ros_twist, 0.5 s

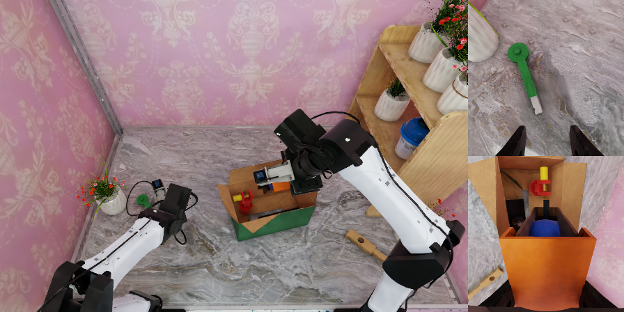R 285 -79 307, 39 10 -91, 89 20 41, 62. L 293 291 83, 54 32 -78, 43 -90 -7, 46. Camera -117 69 891, 62 0 -78, 0 -100 0

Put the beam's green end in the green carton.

right_twist: {linear: {x: 0.000, y: 0.000, z: 0.001}, angular: {x: 0.00, y: 0.01, z: 0.00}}
right_gripper: {position: 0.055}
left_twist: {linear: {x: 0.001, y: 0.017, z: -0.033}, angular: {x: -0.02, y: -0.04, z: 0.31}}
left_gripper: {position: 0.046}
